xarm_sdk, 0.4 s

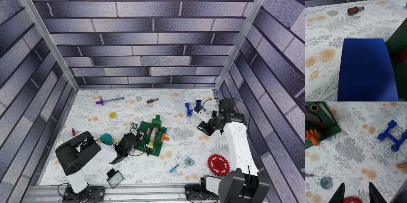R 280 -307 207, 41 28 -86, 66 -75 7, 40. L 319 56 41, 81 -30 -50, -34 -94 1, 18. Camera -115 -36 903, 63 -1 -78, -2 -100 0
right.set_servo_cartesian([280.3, -306.5, 206.7, 175.2, -29.8, 44.0])
right.set_gripper_position(358)
left.set_servo_cartesian([319.4, 56.1, 41.3, 179.1, -59.9, -19.0])
left.set_gripper_position(159)

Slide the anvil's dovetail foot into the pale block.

right.set_servo_cartesian([280.2, -306.5, 206.7, 175.2, -29.7, 44.0])
left.set_servo_cartesian([315.2, 42.1, 41.5, 178.8, -59.9, -18.6])
left.set_gripper_position(0)
